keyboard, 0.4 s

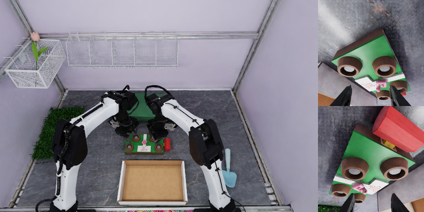R -24 784 458, -24 96 -14, 47 -1 -88, 48. L -133 780 467, 20 97 -12, 51 0 86, 51. Camera 864, 0 76 65, 100 0 0

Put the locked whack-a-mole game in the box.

R> d5 f11 q1 L> a2 f12 e1
